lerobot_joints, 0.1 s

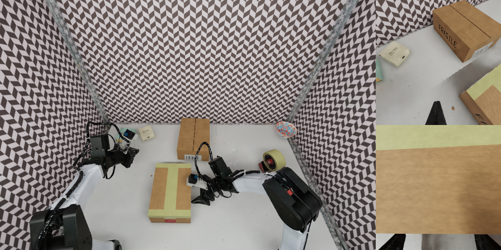R joints 35 108 54 -3 -40 -41, 267 20 41, -4 77 -64, 100 0 -6, 79. L joints 10 81 56 -19 35 30, 392 280 185, 68 -46 -57, -56 -83 -1, 0. Camera -91 28 856, 70 3 -72, 2 -100 -1
{"right_j1.pos": 35.3, "right_j2.pos": 108.1, "right_j3.pos": 54.4, "right_j4.pos": -2.9, "right_j5.pos": -40.5, "right_j6.pos": -41.2, "right_grip.pos": 83, "left_j1.pos": 10.4, "left_j2.pos": 80.9, "left_j3.pos": 56.3, "left_j4.pos": -18.9, "left_j5.pos": 34.8, "left_j6.pos": 30.0, "left_grip.pos": 0}

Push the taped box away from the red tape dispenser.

{"right_j1.pos": 41.6, "right_j2.pos": 114.2, "right_j3.pos": 63.3, "right_j4.pos": 1.9, "right_j5.pos": -34.9, "right_j6.pos": -33.2, "right_grip.pos": 85, "left_j1.pos": 10.4, "left_j2.pos": 80.9, "left_j3.pos": 56.3, "left_j4.pos": -18.9, "left_j5.pos": 34.8, "left_j6.pos": 30.0, "left_grip.pos": 1}
